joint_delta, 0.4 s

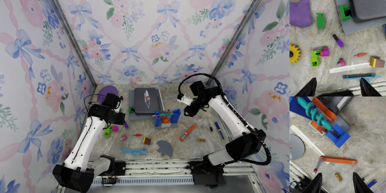R joints 16 88 89 -79 -6 -31, 289 -200 224, 16 17 -97, 74 -67 0, 52. L joints -15 67 73 -75 -2 -4, 237 249 232, 35 -6 -93, -18 -98 0, 70. Camera -116 85 900, 62 -1 -78, -1 -100 0

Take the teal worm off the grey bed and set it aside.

R578738704428430189499 L500500500500500500501
